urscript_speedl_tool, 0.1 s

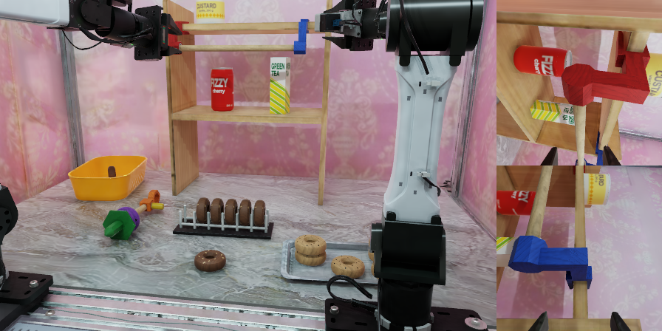R 171 -64 932, -68 -3 74, -1 -100 -4, 46. L -156 -30 945, 52 17 84, 4 -98 17, 36. Camera 358, 0 25 97, 100 0 0

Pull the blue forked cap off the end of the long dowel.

speedl(in_tool([0.000, 0.000, 0.000, 0.00, 0.00, 0.00]), a=5) # right
rq_move(132) # right
speedl(in_tool([0.006, 0.010, 0.008, -0.03, 0.04, 0.00]), a=5) # left
rq_move(158) # left
